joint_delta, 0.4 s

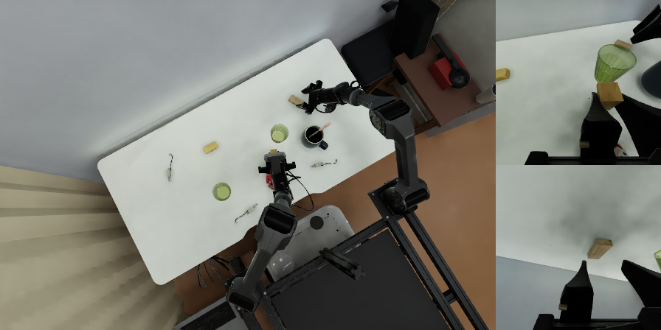R joints -7 146 -84 74 25 66, 508 -264 53, 44 37 -82, -64 77 0, 62. L joints -51 143 -65 -40 -41 12, 359 -39 63, 73 -33 -60, -38 -93 5, 29. Camera 225 162 1258, 13 -7 -99, -50 -87 0

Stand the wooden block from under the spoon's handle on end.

L487525484500467526471
